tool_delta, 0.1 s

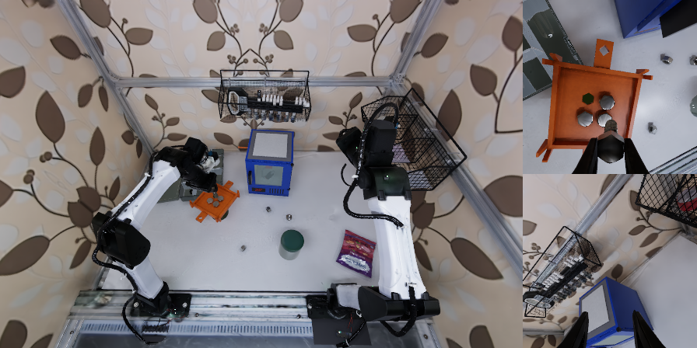R 250 456 502, 3 35 94, 67 68 -28, 40. L -197 691 487, 27 94 21, 92 -18 -36, 24. Camera 895, -1 78 63, 100 2 0

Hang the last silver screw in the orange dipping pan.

R500500499501497498499 L504484518511501505476
